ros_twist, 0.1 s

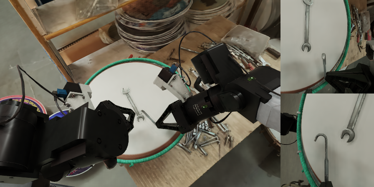R 193 -8 203, -18 77 -62, 66 -37 -65, 3. L 163 65 275, 67 -30 -68, 44 -57 69, 37. Camera -8 -26 655, 53 15 -84, 15 -98 -8

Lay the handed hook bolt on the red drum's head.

right_twist: {linear: {x: 0.004, y: 0.011, z: 0.001}, angular: {x: 0.03, y: 0.02, z: -0.01}}
right_gripper: {position: 0.000}
left_twist: {linear: {x: 0.000, y: 0.000, z: 0.000}, angular: {x: 0.00, y: 0.00, z: 0.00}}
left_gripper: {position: 0.036}
